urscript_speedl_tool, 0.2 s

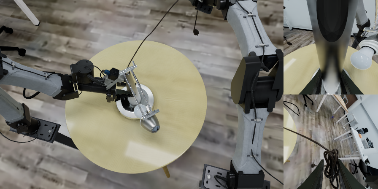R 124 540 640, -49 48 73, 36 -65 67, 34. L -117 655 321, 96 29 -7, -7 -1 -100, 39. Camera 774, -11 90 41, 99 13 0

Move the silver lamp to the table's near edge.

speedl(in_tool([-0.040, -0.083, 0.083, 0.08, -0.06, -0.05]), a=5) # right
rq_move(238) # right
speedl(in_tool([0.027, 0.125, -0.030, -0.84, 0.10, 0.19]), a=5) # left
rq_move(189) # left
